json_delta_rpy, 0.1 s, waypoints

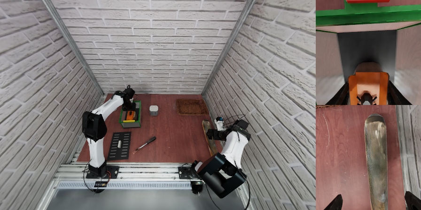R 218 -468 142, 42 -2 -91, -6 -100 0, 94. L 452 175 104, 24 1 -97, 2 -100 -1, 55. Camera -52 -55 810, 62 -1 -78, 0 -100 1

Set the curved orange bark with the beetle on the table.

{"right": {"position": {"x": 0.1, "y": 0.5, "z": -0.2}, "rotation": {"roll": -0.4, "pitch": -0.3, "yaw": 0.3}}, "left": {"position": {"x": 0.2, "y": -0.4, "z": 49.8}, "rotation": {"roll": -0.4, "pitch": -0.5, "yaw": 0.2}, "grip": 0.53}}
